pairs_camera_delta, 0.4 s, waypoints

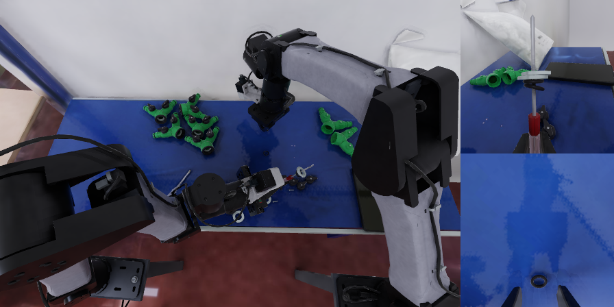R 104 -84 616, 3 41 91, 73 -64 26, 32. L 116 62 488, 94 -25 22, 31 90 -29, 10. Camera 549, -4 -43 -90

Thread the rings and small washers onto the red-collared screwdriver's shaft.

R: position x=+2 y=+8 z=+11 rotation rx=-1.8 ry=+0.5 rz=-0.2 grip=-1 | L: position x=+0 y=+0 z=+0 rotation rx=-0.1 ry=-0.1 rz=+0.0 grip=-10
